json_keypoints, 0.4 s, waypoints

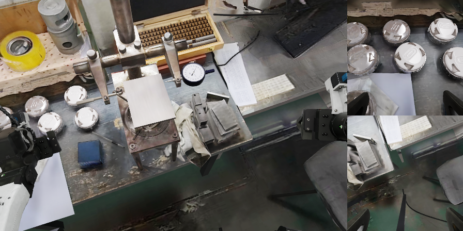R 279 -359 309, 45 1 -89, -2 -100 -3, 94. L 313 411 120, 70 21 -69, 29 -96 1, 94. Camera 13 5 924, 43 -1 -91, -1 -100 1
{"right": {"points": [224.4, -360.8, 416.4, 279.8, -302.1, 310.9, 277.7, -416.0, 308.0]}, "left": {"points": [229.3, 386.1, 202.7, 329.5, 356.5, 120.8, 296.7, 465.2, 120.1]}}

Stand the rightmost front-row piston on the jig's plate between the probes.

{"right": {"points": [224.3, -360.7, 416.5, 279.7, -302.1, 311.0, 277.6, -416.0, 308.1]}, "left": {"points": [316.7, 316.9, 204.4, 411.6, 272.6, 122.6, 395.1, 385.4, 121.8]}}
